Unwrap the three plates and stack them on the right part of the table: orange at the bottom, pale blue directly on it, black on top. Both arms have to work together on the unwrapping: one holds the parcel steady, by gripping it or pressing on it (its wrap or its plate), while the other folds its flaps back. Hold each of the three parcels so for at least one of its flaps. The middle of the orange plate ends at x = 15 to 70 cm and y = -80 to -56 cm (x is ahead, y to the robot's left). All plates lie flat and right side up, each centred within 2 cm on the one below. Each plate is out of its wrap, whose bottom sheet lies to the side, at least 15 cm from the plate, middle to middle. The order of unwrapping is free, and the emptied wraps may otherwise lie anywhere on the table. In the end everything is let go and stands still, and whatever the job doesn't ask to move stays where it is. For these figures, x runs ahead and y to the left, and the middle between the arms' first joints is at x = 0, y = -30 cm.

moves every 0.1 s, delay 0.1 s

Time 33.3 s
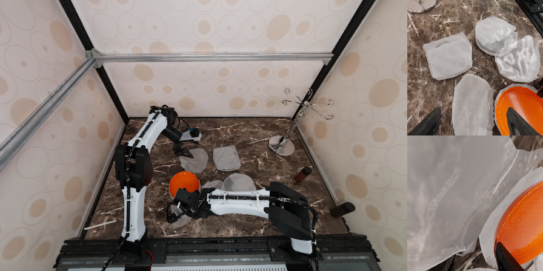C550 R493696309481592535454460579042 L494661359572566482475500403080

hold
R501501499
R502501499
R502501499
R502501499
R502501499
R501499499
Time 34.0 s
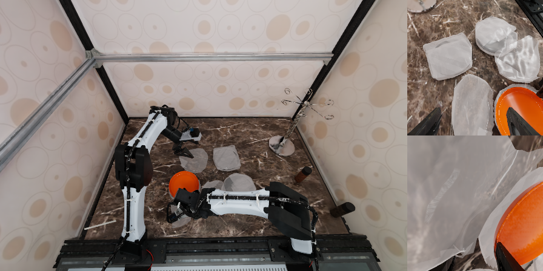C550 R493696309480592535454460579042 L495661359573566482476500403080

R500496500
R498494504
R496492508
R496493507499500499520
R497494505498501499520
R498496502495500497511
R499499499493499496500
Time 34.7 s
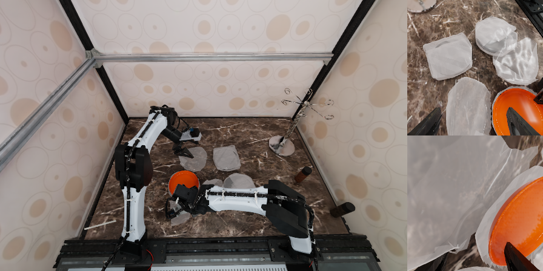C550 R491695312481592534455461580062 L495661359573566482476500403080

R499501499491499495500
R500502499491499495500
R500502499492500495500
R499502499493500496500
R500501499495500497500
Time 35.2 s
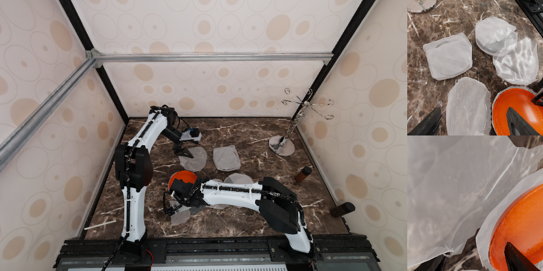C550 R491696313487596524452473584062 L495661359573566482476500403080

R500501499497500498500
hold
hold
hold
hold
hold
hold
R498500499
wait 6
R499500499500499499474
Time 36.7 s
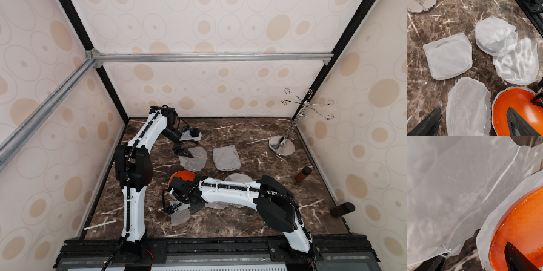C550 R491696313488597522453475584062 L495661359573566482476500403080

R499500499500499499474
R497498501501500500487
R496496503
R496496503
R496496503
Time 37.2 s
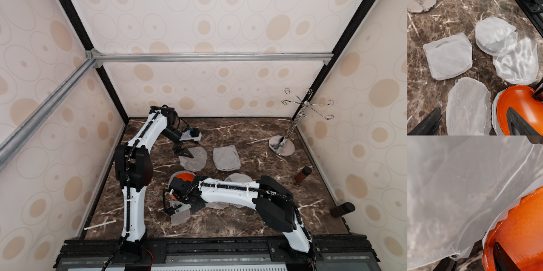C550 R492697311490598519452478585037 L495661359573566482476500403080

R496496503505500503477
R496496503508500504477
R498497502511500506475
R501497498512500507486
R502498496508499506494
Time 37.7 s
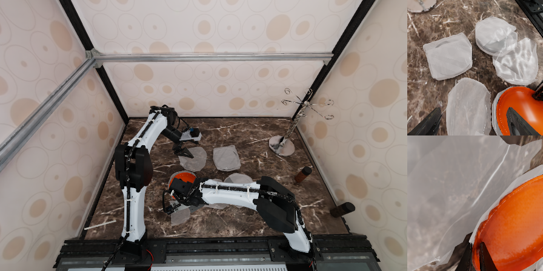C550 R490697315484593532455464582006 L495661359573566482476500403080

R503498493504498503500
R503498492
R504498491
R505488488499498500497
R507478484
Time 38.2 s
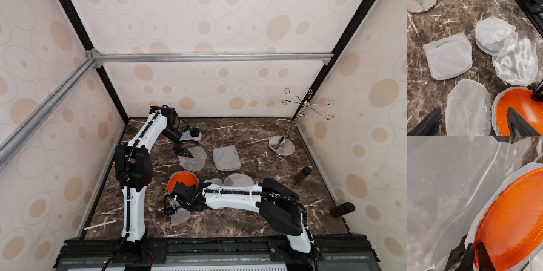C550 R489697316481591538457458580004 L495661359573566482476500403080

R507459485500498500497
R507439485500498501497
R505427488501498503497
R500420493502499506497
R496431497503500508497
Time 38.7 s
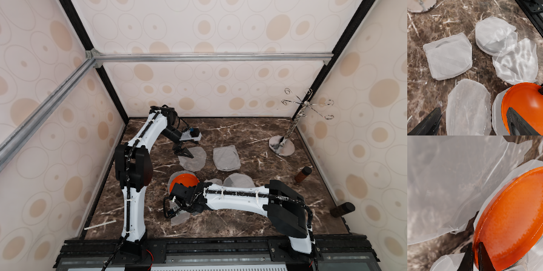C550 R492688312486592536452462579004 L495661359573566482476500403080

R496446498503500508497
R498461497503500507497
R498466497503500507497
R495466498503500508497
R494465499503500509497
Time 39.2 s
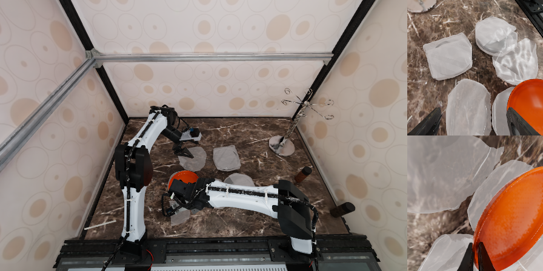C550 R492683312486592536452462579004 L495661359573566482476500403080

R494466500503501509497
R494471502503501508497
R495481502502501506497
R498493502
R499501501
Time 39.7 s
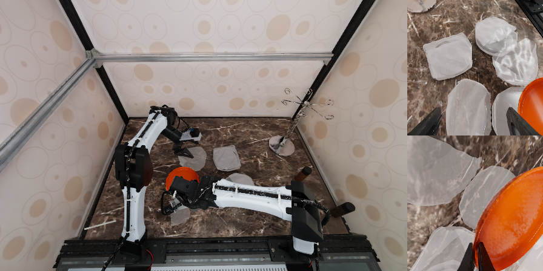C550 R491674312479590538455457578004 L495661359573566482476500403080

R499503500
R499503501
R500503501
R499503501
R500503500
R500503500
R501503500
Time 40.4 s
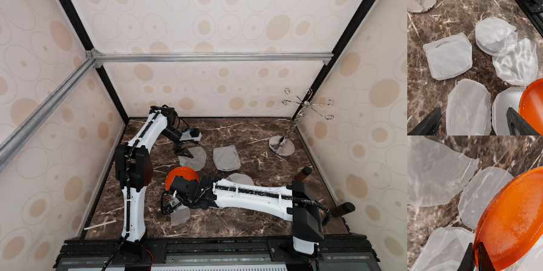C550 R491673312478590538456456578004 L495661359573566482476500403080

R501503500
R501503500
R516502497500503499497
R531501495500506499497
R558497491500513499497 L494494504499496496500
R573488491501519501497 L487488508498491491500
R583487493502525503497 L474491517497485485500
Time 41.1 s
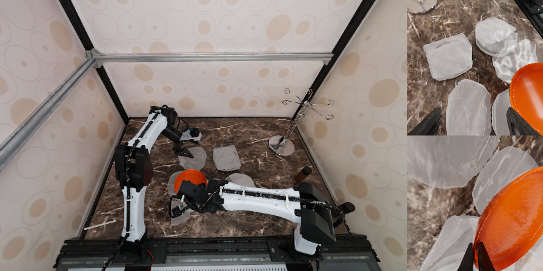C550 R505676308485591539461458582004 L494661360575564482477500403080

R587493495502530503497 L461495526498480481500
R592504497501534501497 L465504526500484484500
R594510498500536499497 L475510522502491489500
R595512498500537499497 L491507514503497494500
R595512497500537499497 L502507507502501496500
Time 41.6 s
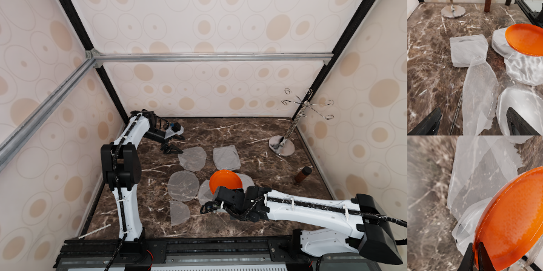C550 R540676306498590543497457590004 L480661367586551498497500400080

R595512496501538499497 L503509504
R595513495500537498497 L503510504
R595513494500537497497 L502511504
R595514492499536496497 L502511503
R583512491498530496497 L502509503
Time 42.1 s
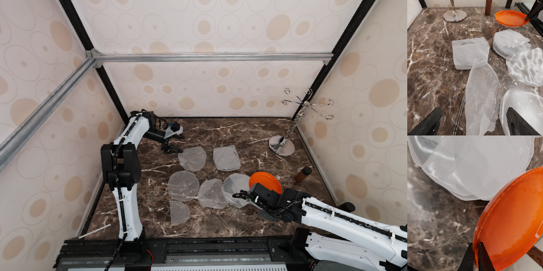C550 R576681306518590540543456579004 L480662368587550497497500400080

R570511490497523495497 L501504502
R541507492496510495497
R519505493496501496497 L501498501
R504502495496496497497 L500498501
R502503495496497498497
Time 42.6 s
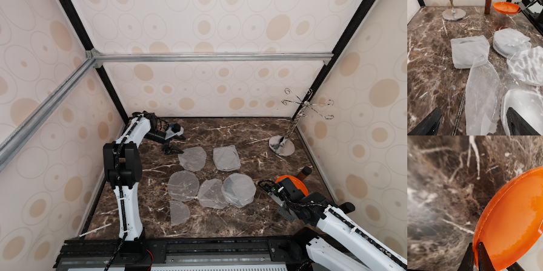C550 R593683305528589536559454566004 L481663368587550497496500400080

R502503495497498498497
R502503495497498499497
R502502495497499499497
R501502496
R500501497
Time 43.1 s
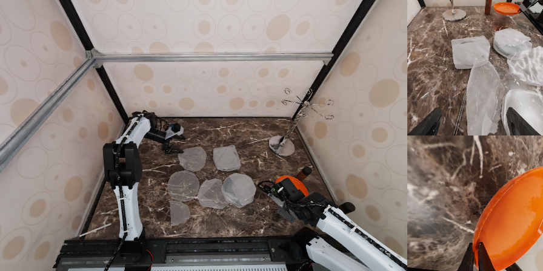C550 R594684304528589535557455568004 L481663368587550497496500400080

hold
hold
hold
hold
hold
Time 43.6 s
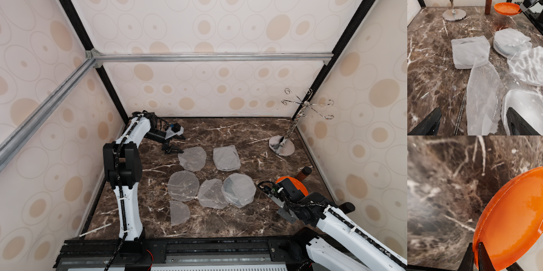C550 R594684303528590534557455569004 L481663368587550497496500400080

R500509499 L504509498
R500518497 L508517497
R500524497 L514529495
R498523500 L518534495
R496518506503500502497 L518530497
R495516510504500502497 L516525501503498500500
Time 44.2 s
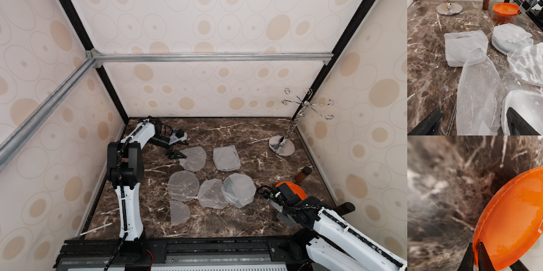C550 R595692300530590531557457570004 L486674365587550494495496400080

R495516511504500502497 L507510496504498500493
R496516511504500502497 L499498490504498500493
R496510510504500502497 L494487482504498500487
R496504509504500502497 L493479478505499500491
R497502504 L492477475506499500480
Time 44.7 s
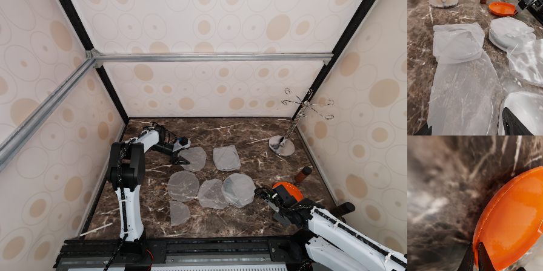C550 R594697303529590534557455569004 L487678359587550493495495400065

R498502502 L490481475505499500484
R500500503 L489486475504499500475
R502499505 L490489476504499500482
R503498506500499500514 L494491487503500500476
R503497507500499500513 L497492497503500500485
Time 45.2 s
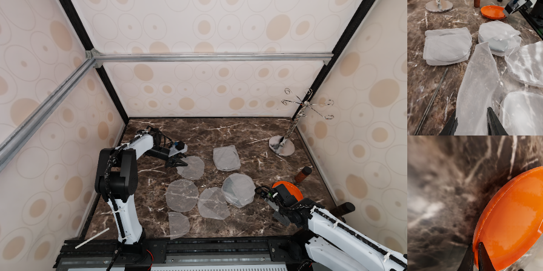C550 R595697304529589534558455568006 L485674350587550495496497400026

R501497506500498501526 L499493504503500500484
R499497505501498501517 L499494506503500500491
R495489500500498501509 L500495505502500500493
R491482494 L500498505
R489467491 L500500503500499500493
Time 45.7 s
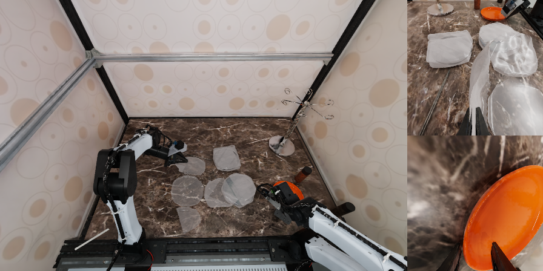C550 R595695304530589533556455570032 L485672352587549496496500400005

R491455491 L499502503
R494450490 L499502502
R499452487499504499500 L500502501
R504469487497504498500 L500489498
R507483489498504497500 L499477496
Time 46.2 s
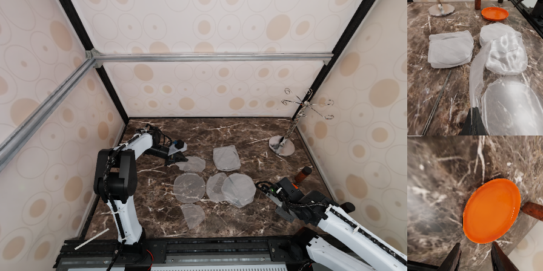C550 R590678304525590537557456570032 L485672353587549496496500400002

R509494491498503497500 L499458491
R506496495499502498500 L499442487
R504495499 L498429479501498501499
R503495500 L498425474501496501499
R502495501 L497424465499493501499
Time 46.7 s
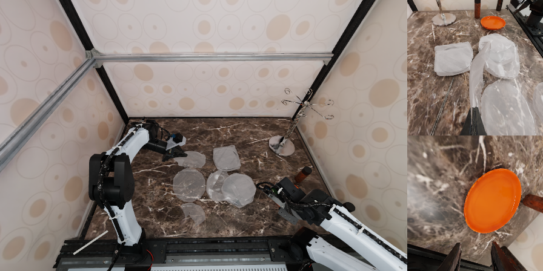C550 R592678301528590533557457570032 L485654350587549498497503400002

R501495502 L497424461497491501499
R500496502 L497423459496488501499
R500498502 L497423458496486501499
L496426459495482501499
L496430460495480501499
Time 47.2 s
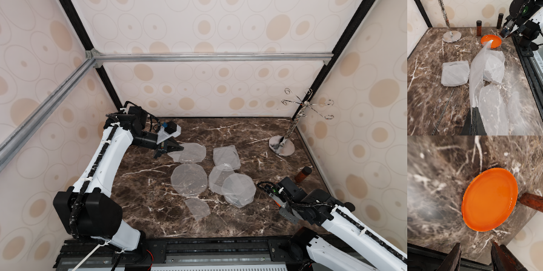C550 R592676301528590534557456569032 L484622336587547510510504401002

L496445468494481502499
L496458475494483502499
L495480488494487503499
L495496496494491503499
L495503500496493503499
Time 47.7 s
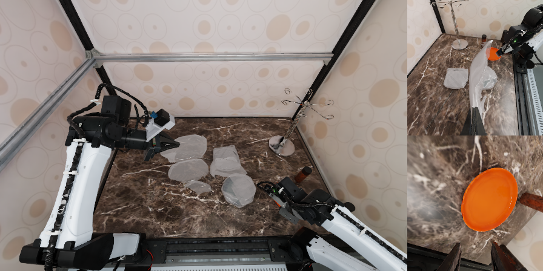C550 R592676301528590534557456569032 L484605326585547522525500403002

L496503501499495503499
L497502501501496503499
L497501501502497503499
L497501501503498503499
L498500501503499502499
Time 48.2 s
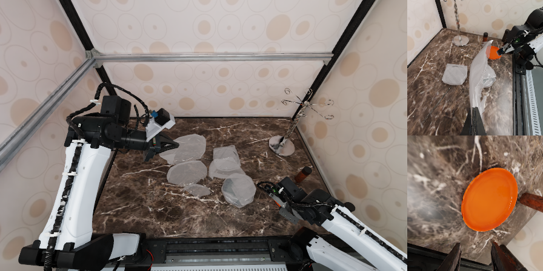C550 R592676301528590534557456569032 L483605326584550523528498404002

hold
hold
hold
hold
hold
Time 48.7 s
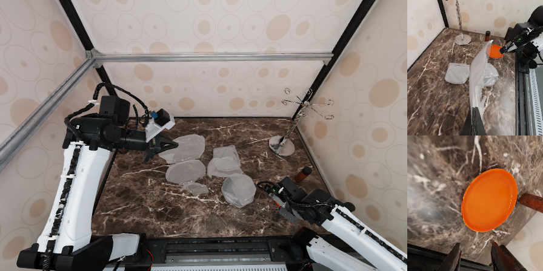C550 R592676301528590534557456569032 L483605327583550525529500404002

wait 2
L493500510500489500499
L486501520500479499499
L472501538500460500499
L462498553502446500499
L451497568502435500499
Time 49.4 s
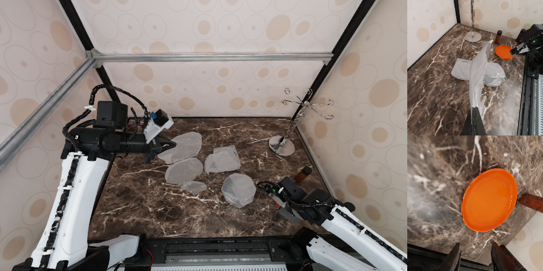C550 R592676301528590534557456569032 L478608332572552545553499415002

L445496577503428499499
L435503578504428498499
L424511574505428498499
L415526558505441499499
L413536543505455499499
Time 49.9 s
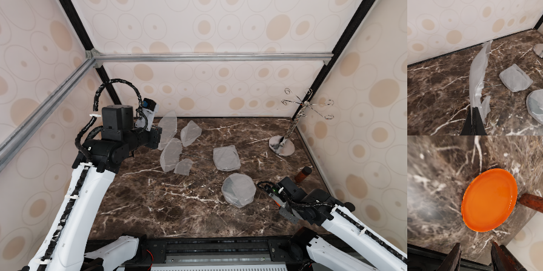C550 R592676301528590534557456569032 L459616355520555581597500476002

L415542526506472500499
L422539516508485500499
L431533511511495501499
L439530510512501502499
L447531511512505502499
